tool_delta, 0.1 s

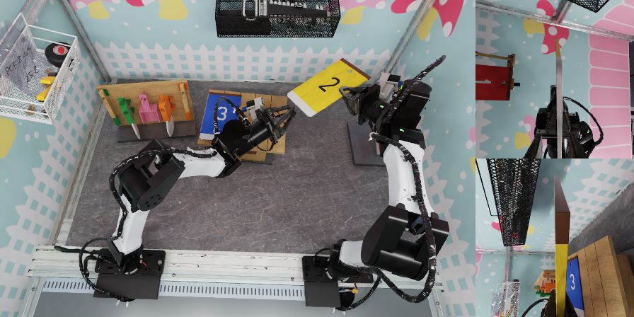R 289 601 543, -53 24 81, 32 95 -7, 4. L 149 650 512, 83 -25 50, -32 -95 6, 23. Camera 922, 0 87 48, 100 0 0

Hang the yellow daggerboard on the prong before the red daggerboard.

R502515497498507485496 L500505490501500499501
